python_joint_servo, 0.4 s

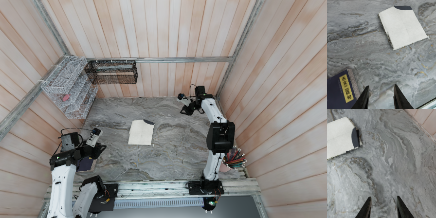R joints 1 111 99 -53 -31 -49, 453 -209 172, 33 54 -77, 84 -54 -1, 37. L joints 16 42 46 -62 25 34, 197 288 179, 58 -28 -77, -43 -90 0, 37. Camera -128 -61 900, 63 -1 -77, -3 -100 -1
right.servo_j([0.024, 1.932, 1.725, -0.933, -0.545, -0.861])
right.gripper.move(0.037)
left.servo_j([0.282, 0.730, 0.804, -1.083, 0.441, 0.601])
left.gripper.move(0.037)

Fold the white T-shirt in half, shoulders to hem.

finish()
